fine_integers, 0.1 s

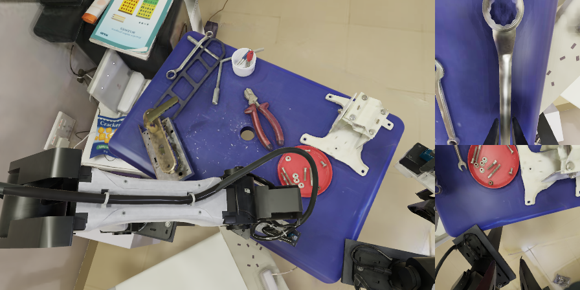R 131 -246 184, 16 22 -96, 83 -55 1, 23. L 66 33 28, -2 -10 -100, -95 31 -1, 12. Camera 33 35 664, 27 16 -95, 20 -97 -10
13075,-24553,18393,-26382,-14162,-3695,2319,6563,3264,2800,17997,-24857,1040,1247

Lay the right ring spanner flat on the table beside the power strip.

13075,-24553,18393,-26382,-14162,-3695,2394,6307,3577,1922,17916,-24927,711,0
